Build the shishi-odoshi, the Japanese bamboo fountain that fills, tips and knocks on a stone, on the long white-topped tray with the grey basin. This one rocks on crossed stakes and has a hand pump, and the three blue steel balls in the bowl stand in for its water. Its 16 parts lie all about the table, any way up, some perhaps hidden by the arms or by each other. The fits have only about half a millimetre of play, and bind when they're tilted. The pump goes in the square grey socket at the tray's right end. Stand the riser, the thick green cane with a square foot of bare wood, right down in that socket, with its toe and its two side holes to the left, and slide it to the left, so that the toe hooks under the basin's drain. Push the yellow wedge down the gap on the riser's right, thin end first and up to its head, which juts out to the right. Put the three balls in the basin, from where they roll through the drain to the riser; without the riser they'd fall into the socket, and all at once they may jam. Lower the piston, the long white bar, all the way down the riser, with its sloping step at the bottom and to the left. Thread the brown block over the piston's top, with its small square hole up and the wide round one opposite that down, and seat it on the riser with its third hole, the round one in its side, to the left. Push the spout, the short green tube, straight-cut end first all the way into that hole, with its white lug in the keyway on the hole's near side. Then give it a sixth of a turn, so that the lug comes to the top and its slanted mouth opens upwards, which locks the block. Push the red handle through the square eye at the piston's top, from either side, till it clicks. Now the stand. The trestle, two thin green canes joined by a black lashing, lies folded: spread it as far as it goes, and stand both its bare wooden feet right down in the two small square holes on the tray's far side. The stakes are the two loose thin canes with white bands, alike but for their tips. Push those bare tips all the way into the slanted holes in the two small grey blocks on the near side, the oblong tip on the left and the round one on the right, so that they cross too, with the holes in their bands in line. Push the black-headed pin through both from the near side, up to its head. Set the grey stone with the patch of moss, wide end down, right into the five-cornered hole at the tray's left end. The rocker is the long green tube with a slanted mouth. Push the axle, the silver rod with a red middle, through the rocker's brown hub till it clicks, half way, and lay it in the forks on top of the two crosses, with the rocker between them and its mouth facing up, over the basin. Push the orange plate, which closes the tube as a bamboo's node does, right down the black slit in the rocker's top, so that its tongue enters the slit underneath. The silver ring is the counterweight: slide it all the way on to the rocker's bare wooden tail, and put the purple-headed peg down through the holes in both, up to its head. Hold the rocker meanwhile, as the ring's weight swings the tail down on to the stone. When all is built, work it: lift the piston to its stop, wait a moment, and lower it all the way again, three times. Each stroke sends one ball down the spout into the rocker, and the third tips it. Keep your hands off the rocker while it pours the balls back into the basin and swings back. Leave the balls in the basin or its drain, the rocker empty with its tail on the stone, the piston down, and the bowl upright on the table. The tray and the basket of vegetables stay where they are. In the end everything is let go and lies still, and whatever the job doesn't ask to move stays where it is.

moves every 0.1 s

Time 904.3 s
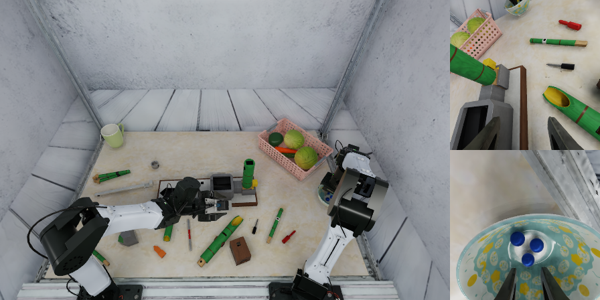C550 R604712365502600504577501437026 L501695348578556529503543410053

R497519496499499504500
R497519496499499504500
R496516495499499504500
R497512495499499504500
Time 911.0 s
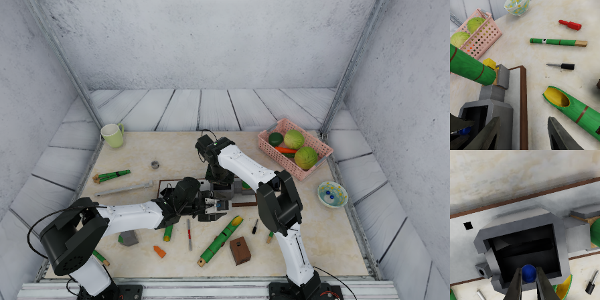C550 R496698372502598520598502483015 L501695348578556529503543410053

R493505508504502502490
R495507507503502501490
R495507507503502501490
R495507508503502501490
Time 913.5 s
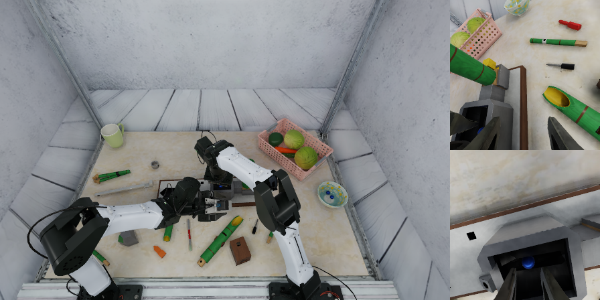C550 R494702374501597523598504481026 L501695348578556529503543410053

hold
hold
hold
hold
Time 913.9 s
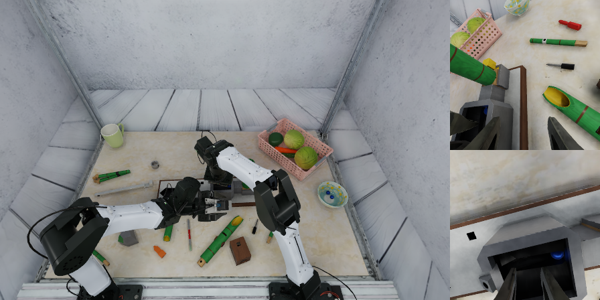C550 R494702374501597523598504481026 L501695348578556529503543410053

hold
hold
hold
hold
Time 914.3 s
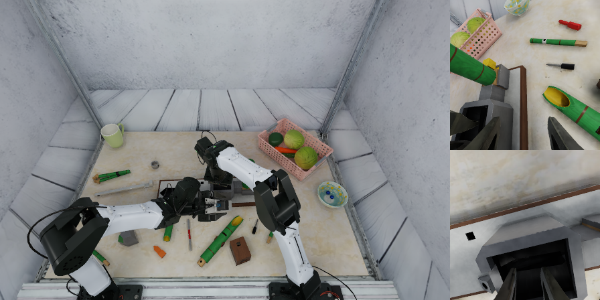C550 R494702374501597523598503481026 L501695348578556529503543410053

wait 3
R499485497
R498473494
R503456489
R506442485502500501500
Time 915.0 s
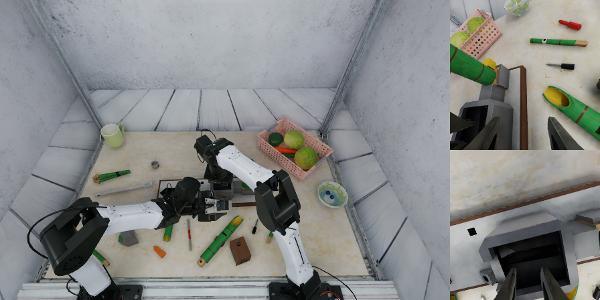C550 R495697373502598522598503481026 L501695348578556529503543410053

R518445480503502501500
R529452478504503500500
R532466479503504500500
R537479480502504498500
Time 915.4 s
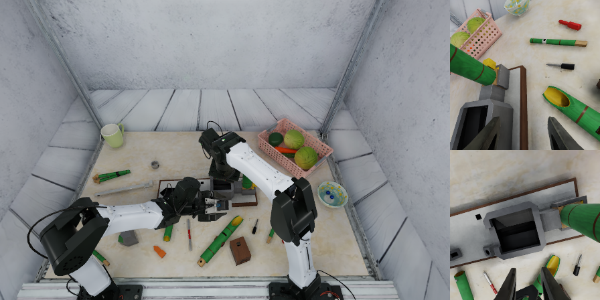C550 R501683367500596527598506479026 L501695348578556529503543410053

R541487484502505498500
R545489484503506499500
R532489491504504500500
R530487494505504500500
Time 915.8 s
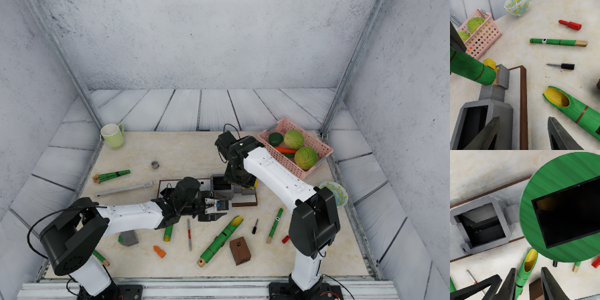C550 R514680361504596527596504473026 L501695348578556529503543410053

R532490496504503500500
R541494493502503499500
R545497496501502498500
R544499500500501498500
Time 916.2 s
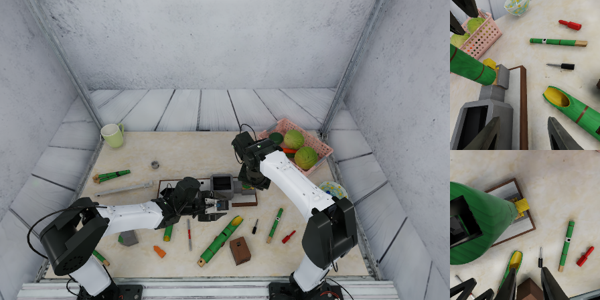C550 R527679359506596528594503467026 L501695348578556529503543410053

R543503502498499498500
R528503502498498498500
R526505502498497499500
R528506503497496500500
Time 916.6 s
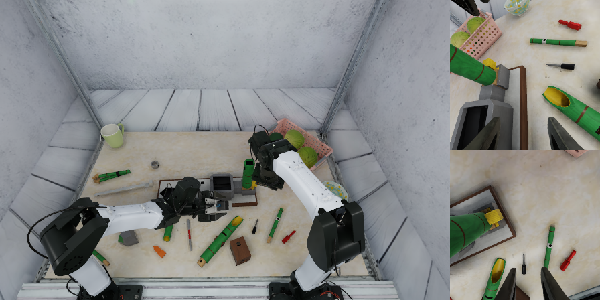C550 R539681359510596525593500464026 L501695348578556529503543410053

R537509504496497500500
R529506504496497501500
R525506503496496502500
R526508504496496502500
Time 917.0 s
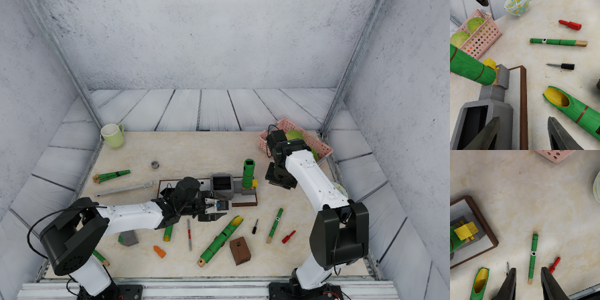C550 R551683361512597522593497463026 L501695348578556529503543410053

R533512504494496502500
R527512503495497502500
R525514504494496503500
R527516505494495503500
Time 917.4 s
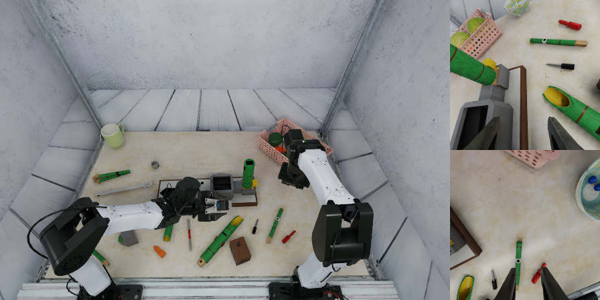C550 R561685361513597519592496461026 L501695348578556529503543410053

R533518506493496504500
R526514506495497503500
R525513507496495504500
R527511509497495505500
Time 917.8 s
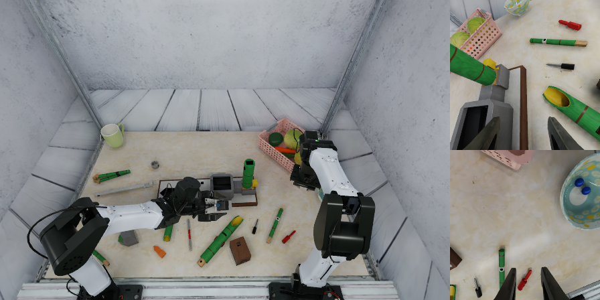C550 R572690361512599512591494460026 L501695348578556529503543410053

R534512511496495505500
R527509511497496505500
R525508512498495505500
R527508511499494506500
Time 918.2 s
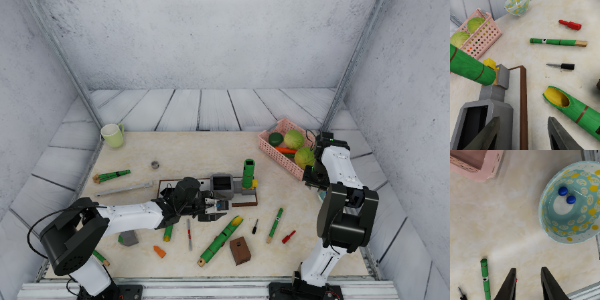C550 R584694363509599507592494460026 L501695348578556529503543410053

R534510512498494506500
R528509509499495505500
R526510509499494506500
R523509509499493507500
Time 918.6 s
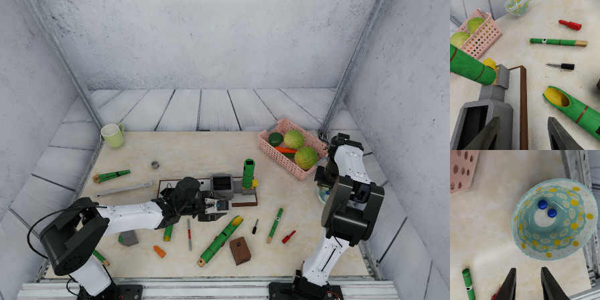C550 R595697364507600505592496461026 L501695348578556529503543410053

R525509511499494507500
R524509508499495506500
R513507504499495506500
R508505504499494506500
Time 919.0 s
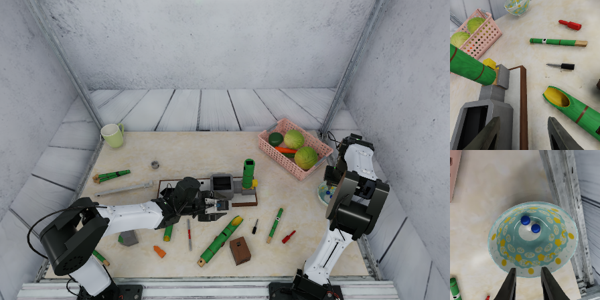C550 R604699366505600504593497463026 L501695348578556529503543410053

R506504505499495506500
R507505505499496506500
R507506503499497506500
R505506502499497506500
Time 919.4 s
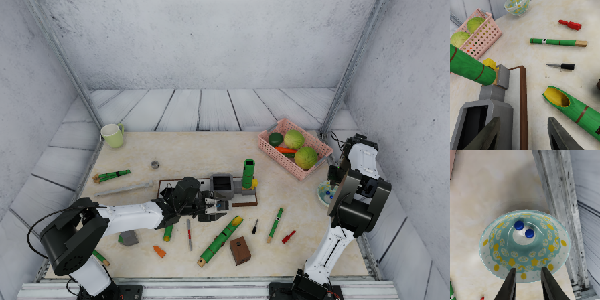C550 R608700366503600504594498465026 L501695348578556529503543410053

R504505503499497506500
R504505504499496505500
R504505504500497505500
R501504503500497505500
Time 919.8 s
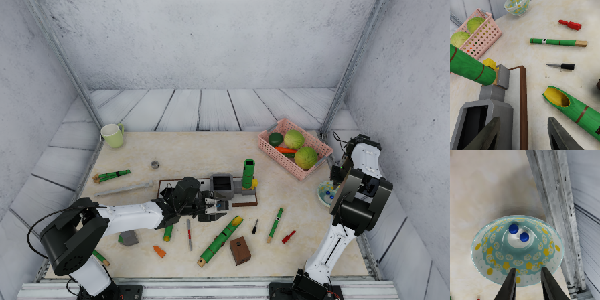C550 R610701366503600503594499466026 L501695348578556529503543410053

R499503502500498505500
R498502503500498505500
R497503503500498505500
R497503503500498505500
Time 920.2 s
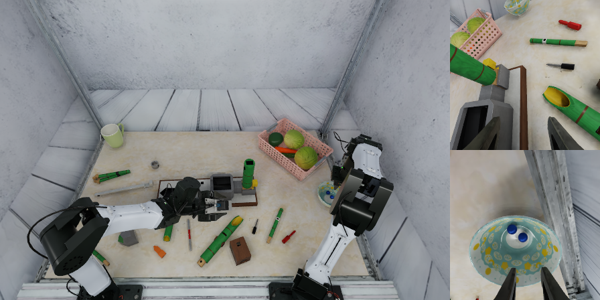C550 R610701367502600503594499466026 L501695348578556529503543410053

R497503502500498505500
R497503502500499504500
R497502501500499503500
R498500501
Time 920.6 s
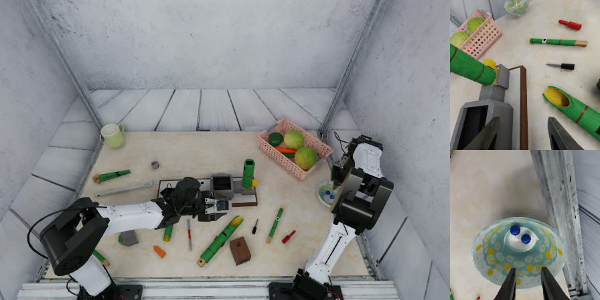C550 R610702367498600503595503467026 L501695348578556529503543410053

hold
hold
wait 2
R501508499
R501516499
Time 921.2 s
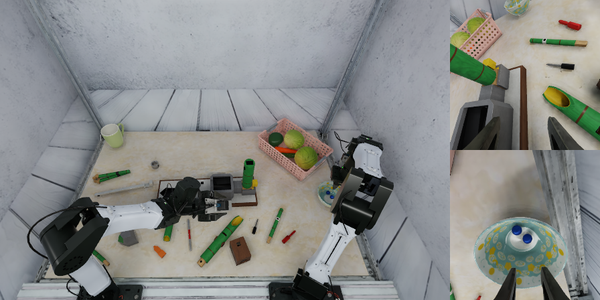C550 R610702367498600504595503468026 L501695348578556529503543410053

R501525499
R500531499
R501530500
R502520502
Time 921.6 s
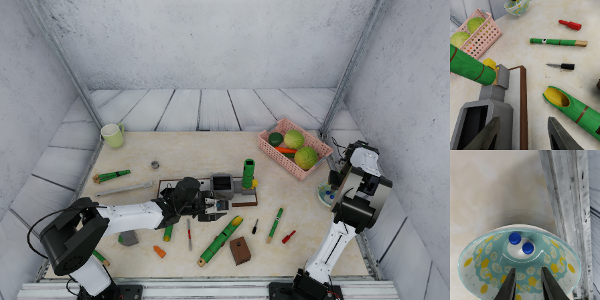C550 R609709366497600502595504468026 L501695348578556529503543410053

R502516503
R502515502
R500516500
R500517499
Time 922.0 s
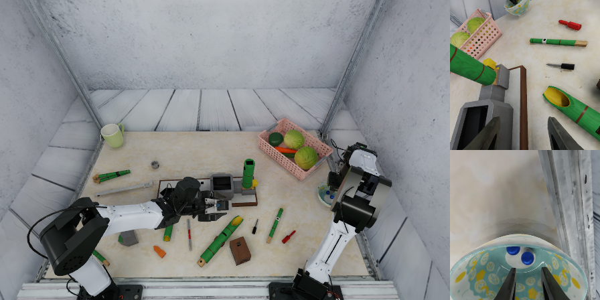C550 R610712367498600503595503468026 L501695348578556529503543410053

R500516499
R500515499
R500515499
R500513498
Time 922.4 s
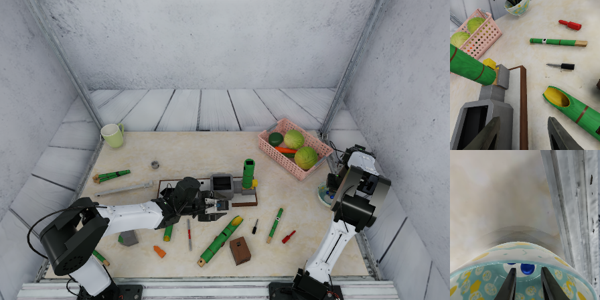C550 R610715367498600503595503468026 L501695348578556529503543410053

R500511498
R499508498
R500507499
R500507499
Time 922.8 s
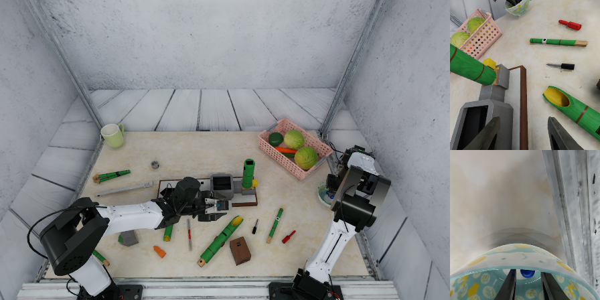C550 R610716367497600503595503468026 L501695348578556529503543410053

R500507499
R500506499
R500503500
hold
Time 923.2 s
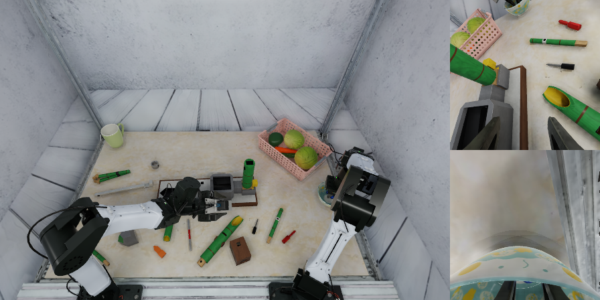C550 R609717367497600503595504468026 L501695348578556529503543410053

hold
hold
hold
R500500500499500500475
R500500500499500500475
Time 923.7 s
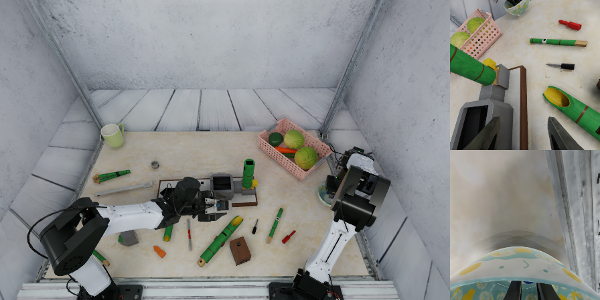C550 R610717367498600504595503468015 L501695348578556529503543410053

R500500499499500500487
R500500499499500500487
R500500499499500500487
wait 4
R499488499 L488495499499498500500
R499476499 L476489498498497500500
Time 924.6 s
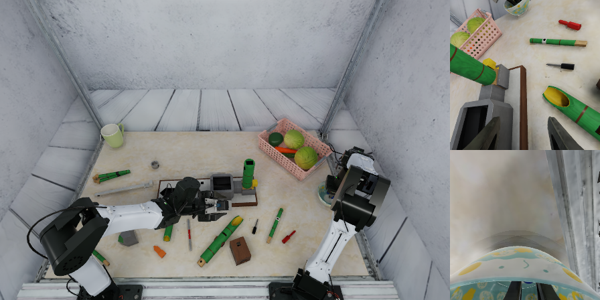C550 R610717367497600503595504468015 L500694347578556529503543410053

R501465500 L463486496496494501500
R502458500501500498490 L455484498495491501500
R501458499 L457488498493491501500
R501462497501498495490 L456495497490489502500
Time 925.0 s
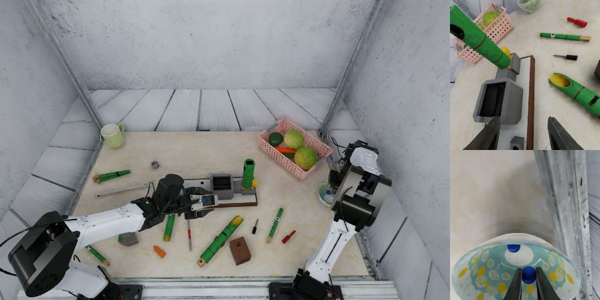C550 R611709368497600502595503468015 L488687349575556536512542410053

R504463497502497492490 L454499497488488502500
R506463498503496489490 L453501496487487502500
R510465502505494485490 L452500496487486502500
R512467506506493482490 L453500495487485502500
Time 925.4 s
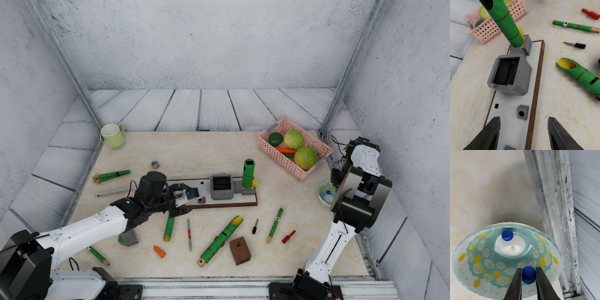C550 R612705367503600500595497470015 L475684350570559541523536410053

R513471507507493481490 L456502495487486501500
R506475506507493481490 L456503494487485501500
R499478504507494482490 L455504495486484501500
R496478505508495484490 L460504494487486500500
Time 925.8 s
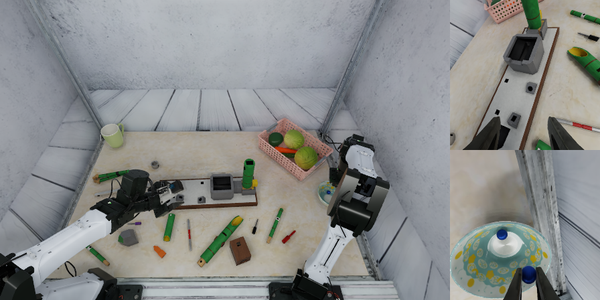C550 R613702367518598502596483476015 L461682351562562548539529412053

R484474505510495487490 L461503494488485500500
R475473504511496490490 L462501494488485499500
R470473502511497492490 L465500494489486499500
R466473502512498494490 L466498496490486499500
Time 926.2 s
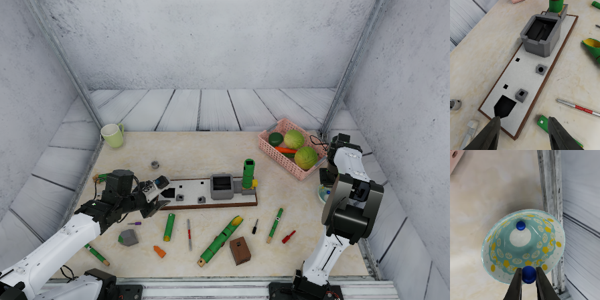C550 R605699367525597507596477483015 L448681352554566552553521418053

R465475501512499496490 L469496496491486498500
R462477499512499497490 L469492498492485497500
R472480501511500497490 L478492498495489497500
R472480500511500498490 L478491499495489498500
